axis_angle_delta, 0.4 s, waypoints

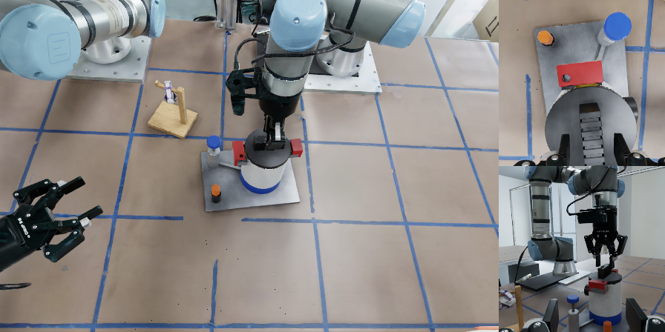R 605 -233 237, -60 80 0, 80 60 0, 64. L 434 98 190, 0 0 -100, -100 -3 0, 44. Camera 861 -7 811, -49 8 -87, 1 100 9

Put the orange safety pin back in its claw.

right position: 0.0 0.0 0.0; gripper: 6.4
left position: 5.1 -8.5 2.0; rotation: -0.01 -0.04 1.00 3.8
